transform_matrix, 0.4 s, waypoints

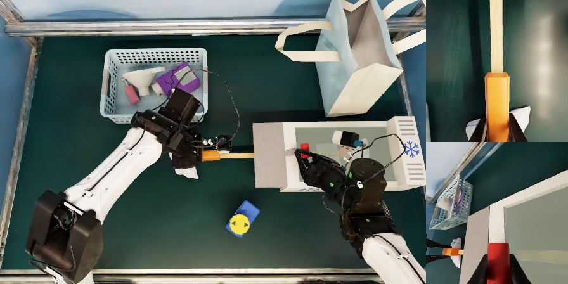R 342 -220 106, 74 45 -50, 0 -75 -66, 20. L 355 43 64, -1 -36 -93, -100 0 1, 22. Camera 150 -1 853, 29 1 -96, 0 -100 -1
right matrix: 0.671 -0.001 0.742 0.342 -0.493 -0.748 0.445 -0.220 0.554 -0.664 -0.502 0.106; gripper: 0.020
left matrix: 0.003 -1.000 -0.009 0.355 -0.931 0.000 -0.364 0.043 0.364 0.010 -0.931 0.064; gripper: 0.022

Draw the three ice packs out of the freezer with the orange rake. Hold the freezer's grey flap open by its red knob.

right matrix: 0.639 -0.020 0.769 0.347 -0.535 -0.730 0.425 -0.229 0.553 -0.683 -0.477 0.111; gripper: 0.000
left matrix: 0.001 -1.000 -0.008 0.353 -0.946 0.002 -0.325 0.042 0.325 0.008 -0.946 0.060; gripper: 0.000
